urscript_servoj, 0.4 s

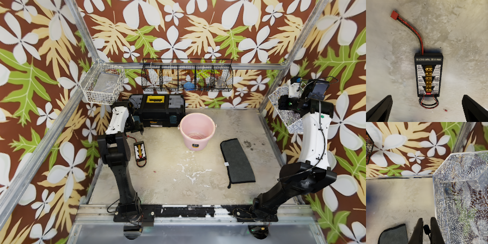R joints -22 98 116 -56 -14 -11, 440 -432 377, 80 -6 -60, -7 -100 0, 7. L joints 8 122 113 -82 1 -10, 402 365 126, -2 -1 -100, 30 -95 0, 89. Camera -117 66 894, 63 0 -78, 0 -100 0
servoj([-0.3857, 1.7056, 2.0302, -0.9800, -0.2483, -0.1988]) # right
rq_move(236) # right
servoj([0.1328, 2.1284, 1.9658, -1.4235, 0.0163, -0.1715]) # left
rq_move(11) # left

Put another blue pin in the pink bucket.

servoj([-0.2285, 1.6015, 1.8688, -0.9050, -0.1059, -0.0779]) # right
rq_move(249) # right
rq_move(12) # left
